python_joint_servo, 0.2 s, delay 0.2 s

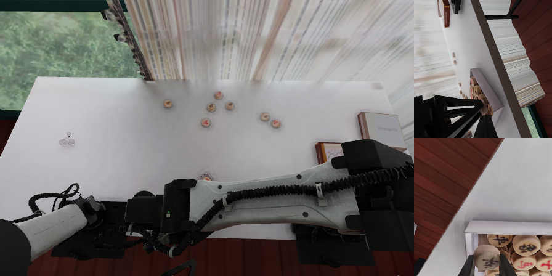R joints 91 111 78 -59 1 -33, -4 38 43, 1 -2 -100, 83 56 0, 24. L joints -142 108 56 -57 -61 -21, -104 41 65, 67 -59 -46, -34 31 -89, 0. Camera -38 2 614, 41 2 -91, 2 -100 -1
right.servo_j([1.590, 1.935, 1.370, -1.025, 0.010, -0.583])
right.gripper.move(0.024)
left.servo_j([-2.475, 1.890, 0.972, -0.989, -1.060, -0.369])
left.gripper.move(0.000)

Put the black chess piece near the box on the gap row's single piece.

right.servo_j([1.591, 1.924, 1.375, -1.025, 0.000, -0.560])
right.gripper.move(0.018)
